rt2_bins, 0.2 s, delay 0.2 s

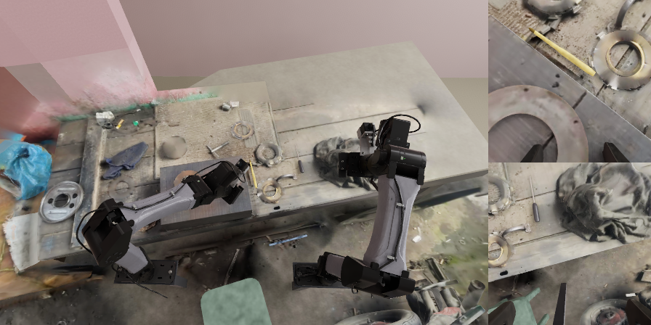R 270 -362 299, 44 -2 -90, -4 -100 0, 92. L 283 4 107, 43 -36 -83, -65 -76 -1, 49. Camera -95 -46 976, 48 2 -87, 2 -100 -1

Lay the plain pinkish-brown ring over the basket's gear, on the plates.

0 128 128 128 128 128 128 0 128 128 128 129 128 128 233
